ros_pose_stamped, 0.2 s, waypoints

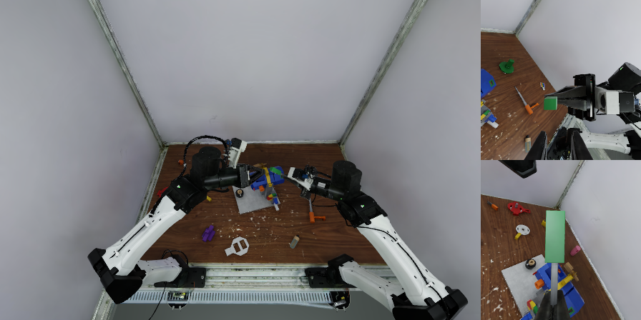R 261 -107 341, 55 78 -30, 80 -39 45, 5. L 236 0 409, 34 -90 -26, -60 -42 68, 25. Camera -130 49 910, 64 2 -77, 0 -100 -2
right_pose: {position: {x: 0.2606, y: -0.1068, z: 0.3409}, orientation: {x: -0.602, y: -0.537, z: -0.575, w: 0.136}}
right_gripper: {position: 0.0049}
left_pose: {position: {x: 0.2364, y: -0.0003, z: 0.4085}, orientation: {x: 0.774, y: -0.168, z: 0.332, w: 0.512}}
left_gripper: {position: 0.0248}

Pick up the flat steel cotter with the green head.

right_pose: {position: {x: 0.2604, y: -0.1066, z: 0.3409}, orientation: {x: -0.602, y: -0.537, z: -0.575, w: 0.137}}
right_gripper: {position: 0.0000}
left_pose: {position: {x: 0.2453, y: -0.0105, z: 0.3954}, orientation: {x: 0.784, y: -0.163, z: 0.327, w: 0.502}}
left_gripper: {position: 0.0236}
